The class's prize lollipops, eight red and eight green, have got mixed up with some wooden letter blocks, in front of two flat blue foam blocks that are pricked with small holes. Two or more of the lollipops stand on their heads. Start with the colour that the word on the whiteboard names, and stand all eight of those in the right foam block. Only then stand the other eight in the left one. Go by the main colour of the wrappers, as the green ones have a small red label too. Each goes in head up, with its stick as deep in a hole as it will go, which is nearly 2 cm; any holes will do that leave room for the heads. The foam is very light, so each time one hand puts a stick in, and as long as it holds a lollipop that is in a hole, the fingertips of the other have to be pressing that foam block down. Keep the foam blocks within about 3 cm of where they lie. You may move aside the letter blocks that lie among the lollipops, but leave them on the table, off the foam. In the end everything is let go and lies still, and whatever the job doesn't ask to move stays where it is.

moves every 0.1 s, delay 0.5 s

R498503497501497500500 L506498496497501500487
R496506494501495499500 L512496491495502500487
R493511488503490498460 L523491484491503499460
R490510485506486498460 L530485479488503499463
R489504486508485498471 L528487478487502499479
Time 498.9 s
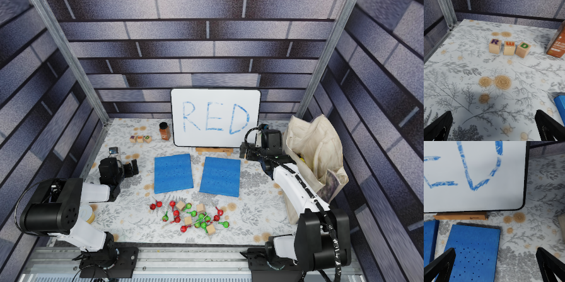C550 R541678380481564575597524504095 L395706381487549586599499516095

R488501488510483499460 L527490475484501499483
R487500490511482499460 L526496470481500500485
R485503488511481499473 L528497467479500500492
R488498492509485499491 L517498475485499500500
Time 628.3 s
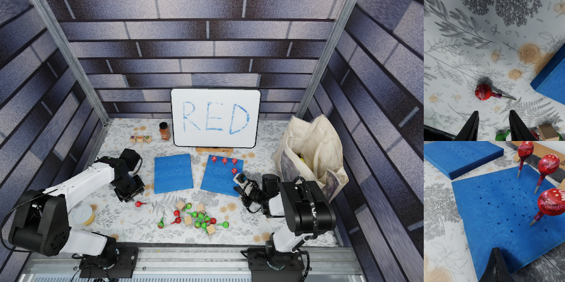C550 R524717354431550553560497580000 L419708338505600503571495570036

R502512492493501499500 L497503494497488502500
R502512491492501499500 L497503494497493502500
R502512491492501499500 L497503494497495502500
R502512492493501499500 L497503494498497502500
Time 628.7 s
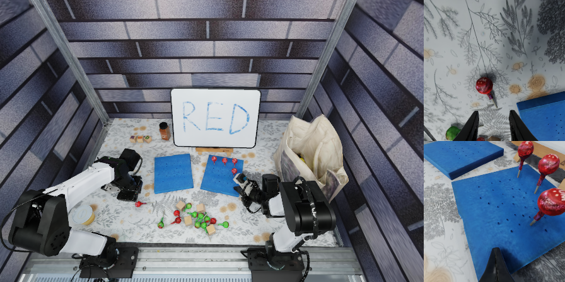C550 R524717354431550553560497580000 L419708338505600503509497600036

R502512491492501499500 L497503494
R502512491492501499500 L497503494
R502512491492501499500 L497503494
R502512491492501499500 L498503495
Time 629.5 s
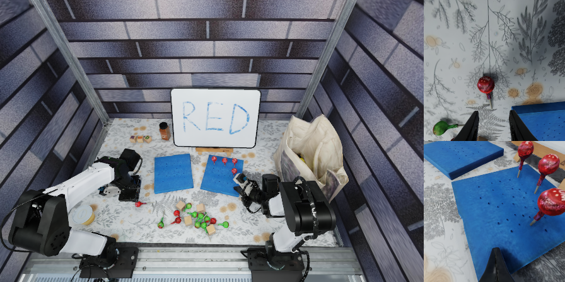C550 R524717354431550553560497580000 L418709338504600502493498600036

R502512491492501499500
R502512491492501499500
R502512491492501499500 L497508498500499499500
R502512491492501499500 L495516496
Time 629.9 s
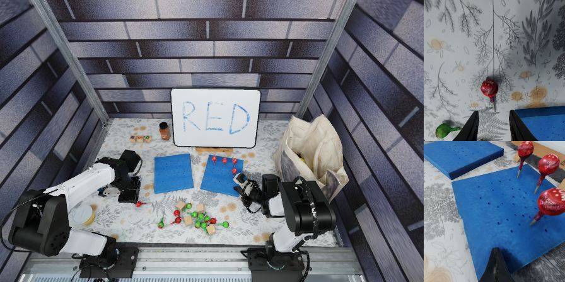C550 R524717354431550553560497580000 L418709337503600501493499600036

R502512491493501499500 L495516497500498499500
R502512491492501499500 L498514503
R502512491492501499500 L501512508504499498500
R502512491492501499500 L501514508503499499500
R502512491492501499500 L501514507
R502512492492501499500 L501513508
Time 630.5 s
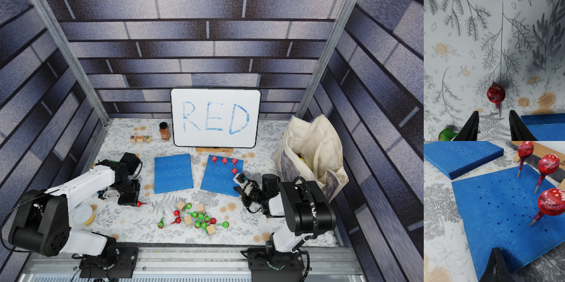C550 R524717354431550553560497580000 L417712334502600498493502600036

R502512491492501499500 L501512507
R502512492493501499500 L501511506
R502512491493501499500 L501511506
R502512491492501499500 L501510505
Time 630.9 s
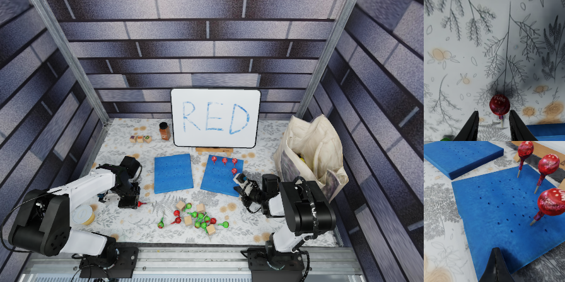C550 R524717354431550553560497580000 L416716334503600500492501600036

R502512491492501499500 L501507505
R502512491493501499500 L501505505
R502512491492501499500 L501504504
R502512491492501499500 L500504504
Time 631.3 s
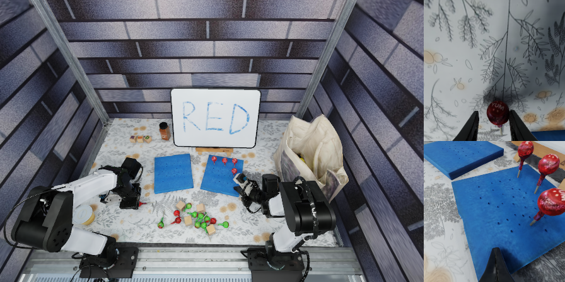C550 R524717354431550553560497580000 L416719334503600500492500600036

R502512491492501499500 L500504503
R502512491492501499500 L500503502
R502512491493501499500 L500501502500500499464
R502512491492501499500 L500500501500500499464
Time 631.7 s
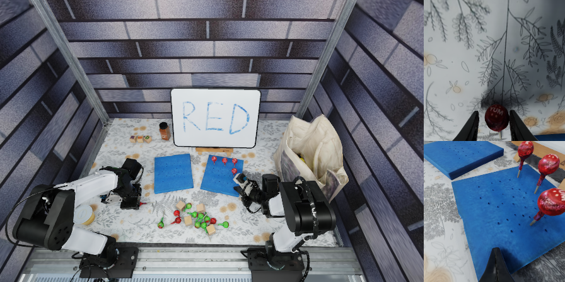C550 R524717354431550553560497580000 L416720335503600501492499600036

R502512491492501499500 L500500500500500499478
R502512491492501499500 L500500500500500499478
R502512491493501499500 L500500500500500499478
R502512492493501499500
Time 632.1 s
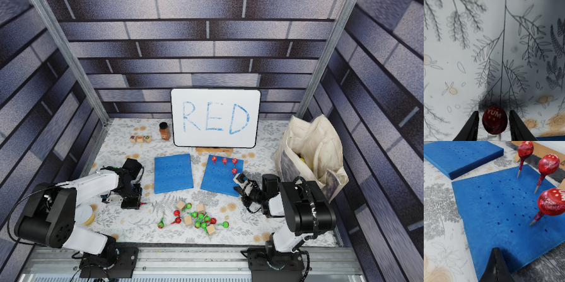C550 R524717354431550553560497580000 L417721335503600501492499600030

R502512491492501499500
R502512491492501499500
R502512491492501499500
R502512491492501499500
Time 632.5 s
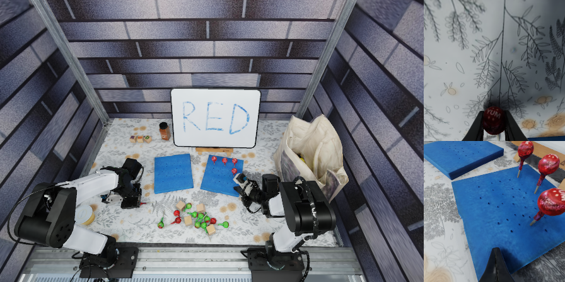C550 R524717354431550553560497580000 L416721335503600501491499600024

R502512491492501499500
R502512492493501499500
R502512492493501499500
R502512492492501499500
R502512492493501499500
R502512491492501499500
R502512491492501499500
R502512491492501499500
R502512491493501499500 L501488500
R502512491492501499500 L501475500
R502512491492501499500 L509464504503504501490
R502512491492501499500 L518456511507507503490
R502512491492501499500 L529464515511512505490
R502512491492501499500 L534474515513514508490
R502512491492501499500 L524484512510509507490
R502512491492501499500 L524484517513509508490
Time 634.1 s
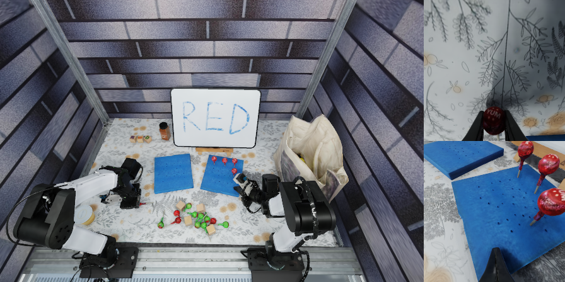C550 R524717354431550553560497580000 L416719335504600500492500600024

R502512491492501499500 L528482524516510508490
R502512491492501499500 L525484522515509506490
R502512492493501499500 L529484525516510506490
R502512491492501499500 L531483527518511506490
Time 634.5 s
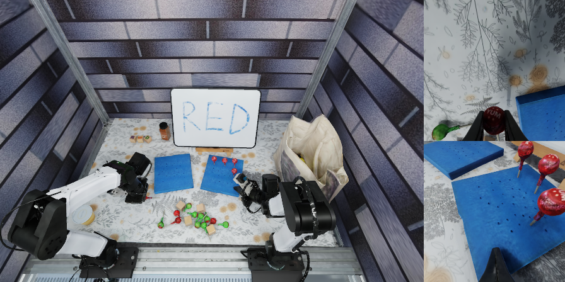C550 R524717354431550553560497580000 L426710338502600509508491599024

R502512491492501499500 L526485523515509505490
R502512491492501499500 L530484525517511505490
R502512491492501499500 L532482527519513506490
R502512491492501499500 L541480529521517508490
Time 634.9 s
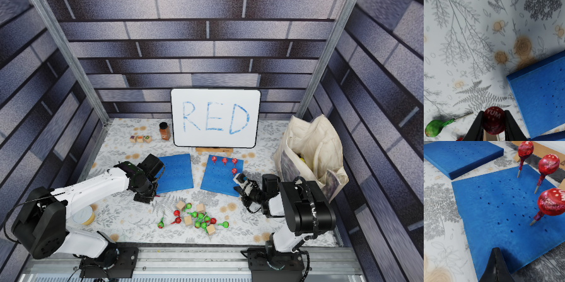C550 R524717354431550553560497580000 L434707340498598519522482596024

R502512491492501499500 L545478531523519507490
R502512491493501499500 L544477532524519507490
R502512491493501499500 L542477531524519507490
R502512491492501499500 L543476530524519507490
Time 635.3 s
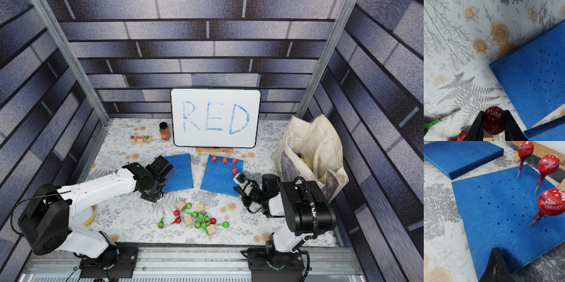C550 R524717354431550553560497580000 L442706343496595530534473590024

R502512491492501499500 L544475530525520507490
R502512491492501499500 L545473530525520507490
R502512491492501499500 L545473529525520506490
R502512491493501499500 L545472529525520506490
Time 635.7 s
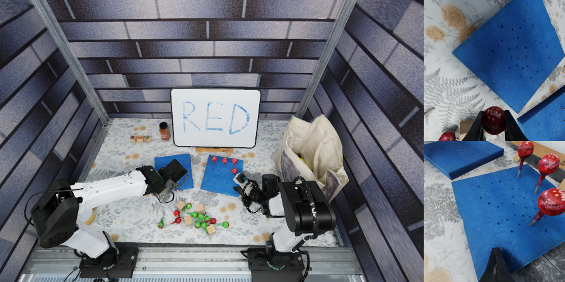C550 R524717354431550553560497580000 L454703348497589545554463576024

R502512491492501499500 L545471528525521505490
R502512491492501499500 L545471526525521505490
R502512491492501499500 L545472524525521506490
R502512491492501499500 L543475522525521506490
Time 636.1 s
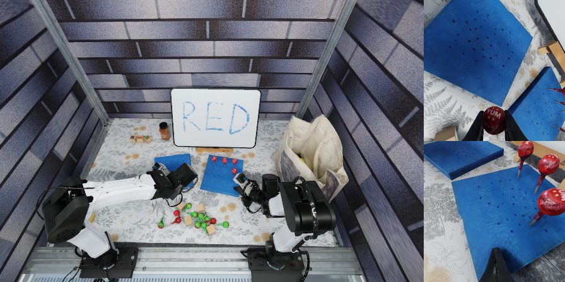C550 R524717354431550553560497580000 L464701353501580560571457555024

R502512492492501499500 L541477520525521506490
R502512491492501499500 L539477519524521506490
R502512491492501499500 L540475518525521505490
R502512491492501499500 L541473516524522504490
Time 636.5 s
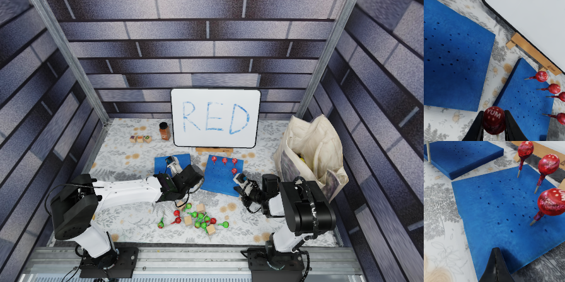C550 R524717354431550553560497580000 L475697359511568572584455530024

R502512491492501499500 L541474514524523504490
R502512491492501499500 L540474513523523504490
R502512491492501499500 L539474513524523503490
R502512491492501499500 L536474512523523503490
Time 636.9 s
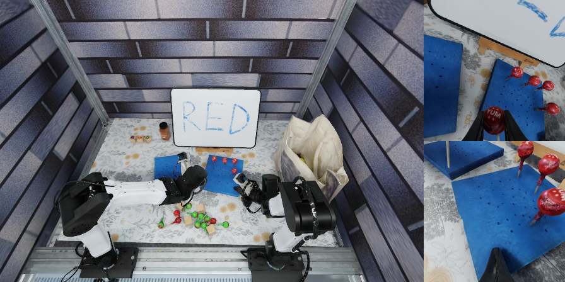C550 R524717354431550553560497580000 L484696363522556580591460503024

R502512491492501499500 L533474513524523503490
R502512491492501499500 L531473512524523502490
R502512491492501499500 L530473510524524502490
R502512491492501499500 L528474507524524502490
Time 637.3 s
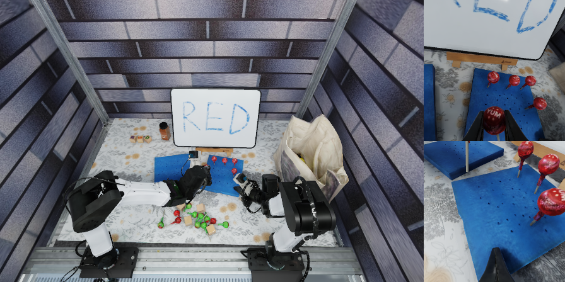C550 R524717354431550553560497580000 L494694366536544582592470476024

R502512491492501499500 L527473506524524502490
R502512491492501499500 L524474504524524502490
R502512491492501499500 L522474502524524502490
R502512491492501499500 L520484502520519500490
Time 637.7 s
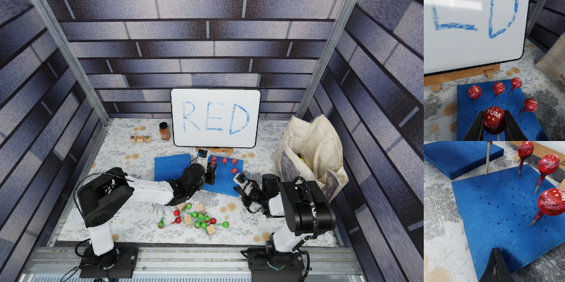C550 R524717354431550553560497580000 L501692370551534579586483452024

R502512491492501499500 L518493501516514497490
R502512491492501499500 L516495500512509496490
R502512491492501499500 L513494501509506494490
R502512491492501499500 L510489503509504493490
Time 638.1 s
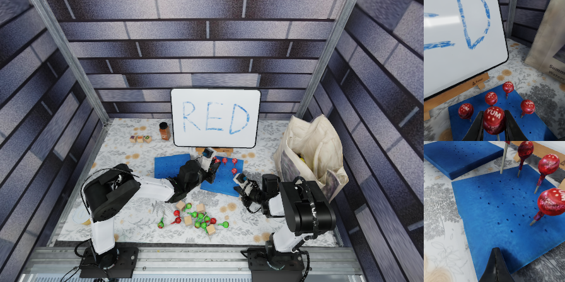C550 R524717354431550553560497580000 L505692372565527571574499433024

R502512491492501499500 L509488504508502492490
R502512491492501499500 L507491504507501493490
R502512491492501499500 L507490504506501493490
R502512491493501499500 L507486504506501493490
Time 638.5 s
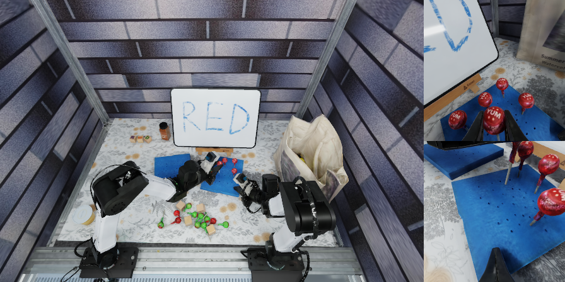C550 R524717354431550553560497580000 L507697372573525564564508424024

R502512491492501499500 L506487504506501493490
R502512491492501499500 L506488504506501493490
R502512491492501499500 L506491504506500493490
R502512491492501499500 L505490504506500493490
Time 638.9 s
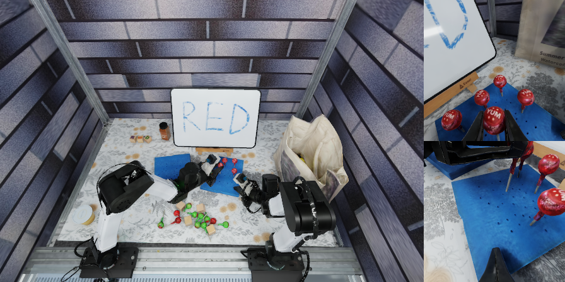C550 R524717354431550553560497580000 L508700372574524563563509423024

R502512491492501499500 L505487504506500493490
R502512491492501499500 L505486503505500494490
R502512491492501499500 L505486503505500494490
R502512491492501499500 L505486503505500495490
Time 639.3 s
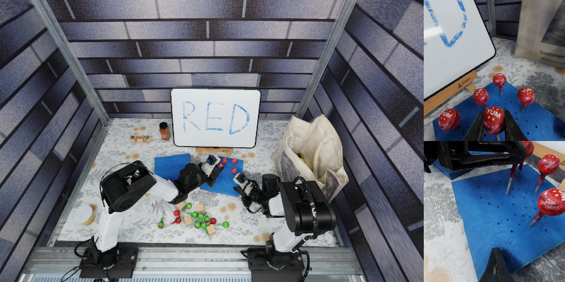C550 R524717354431550553560497580000 L508701372574523563563509423024

R502512491492501499500 L505486503505500495490
R502512491493501499500 L504487503504500495490
R502512491492501499500 L504487502504500495490
R502512491492501499500 L504489502503500496490
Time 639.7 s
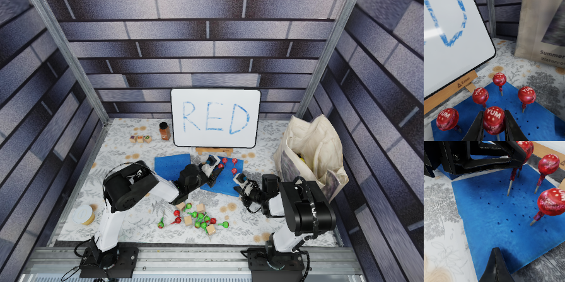C550 R524717354431550553560497580000 L509702372574521563563509423024

R502512491492501499500 L503492502502501498490
R502512491492501499500 L503495501
R502512491492501499500 L502498500
R502512491492501499500
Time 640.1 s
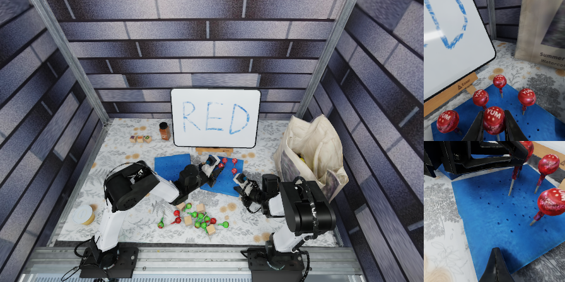C550 R524717354431550553560497580000 L509701372575519564563509423024

R502512491492501499500
R502512491492501499500
R502512491492501499500 L500504499500500503490
R502512491492501499500 L499507499500500505490
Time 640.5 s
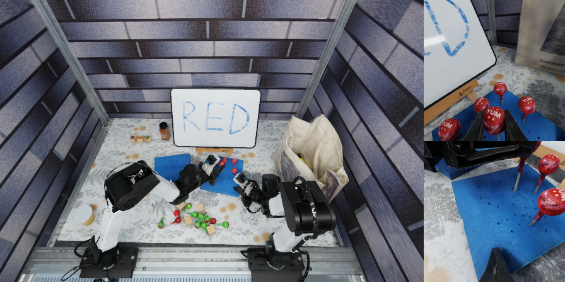C550 R524717354431550553560497580000 L510699373575515564563509423024

R502512491492501499500 L498511499499500506490
R502512491492501499500 L498514499497500506490
R502512491492501499500 L498514498496500506490
R502512491492501499500 L498513498496500505490
R502512491492501499500 L498510499497500504490
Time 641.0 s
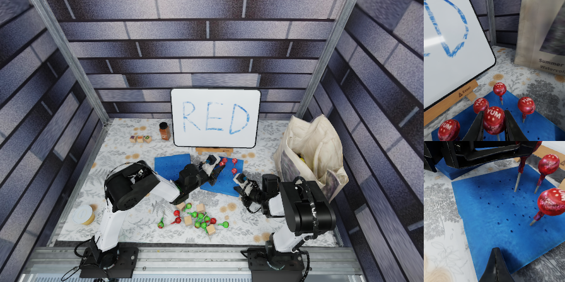C550 R524717354431550553560497580000 L510699373576515564563510423024

R502512491492501499500 L499508499498500503490
R502512491493501499500 L499507500
R502512491492501499500 L500508500
R502512491492501499500 L500510500
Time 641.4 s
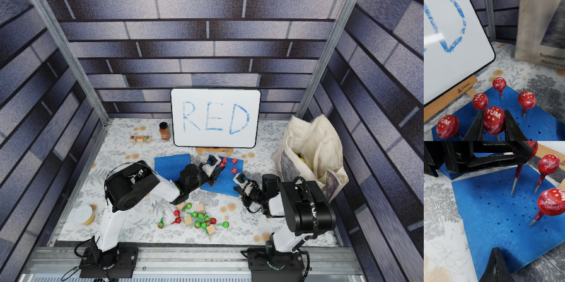C550 R524717354431550553560497580000 L510701372575519563562512423024

R502512492493501499500 L500511501
R502512491492501499500 L501513501
R502512491492501499500 L501515501499500501490
R502512491492501499500 L499517501498499501490
R502512491492501499500 L497517500497498500490
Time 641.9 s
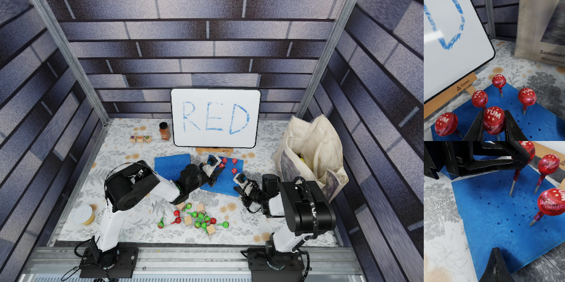C550 R524717354431550553560497580000 L510702372575520563562512422024

R502512492493501499500 L497513500497498499490
R502512491492501498500 L496511500497498499490
R502512491492501499500 L497508500497498499490
R502512492492502499500 L497507500497498499490
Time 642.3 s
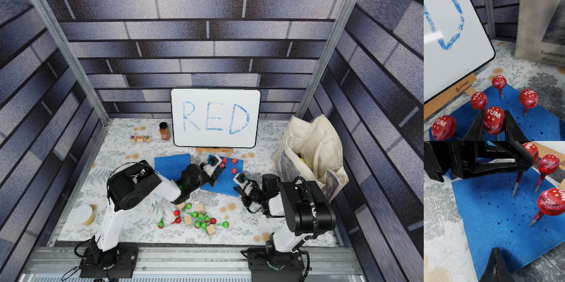C550 R524717354431550553560497580000 L510703373575520563562512422024

R502512491493501499500 L497506500497498499490
R502512491493501498500 L497506500497499499490
R502512491493501499500 L497506499497499499490
R502512491493501499500 L497506499
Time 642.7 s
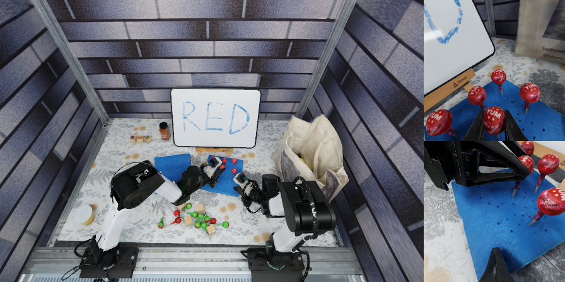C550 R524717354431550553560497580000 L510706373575520563562512423024

R502512492493502498500 L497506499
R502512491493501499500 L497505499
R502512491492502499500 L498505499
R502512492493502499500 L498504499
R502512491493502499500 L498504499
